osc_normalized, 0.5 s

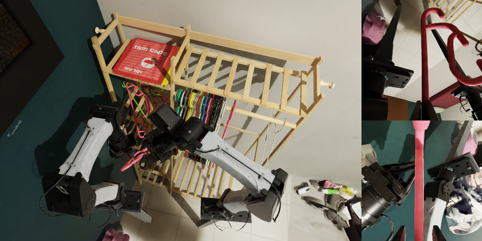R 121 97 284, -8 65 -75, -68 -59 -44, 31. L 145 173 168, -18 -25 -95, 49 -86 13, 8. Camera -121 -35 921, 51 3 -86, 8 -100 1

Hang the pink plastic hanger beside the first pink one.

[0.001, -0.002, 0.001, 0.000, 0.005, -0.002, 0.36, 0.000, 0.000, 0.000, 0.000, 0.000, 0.000, 1.00]
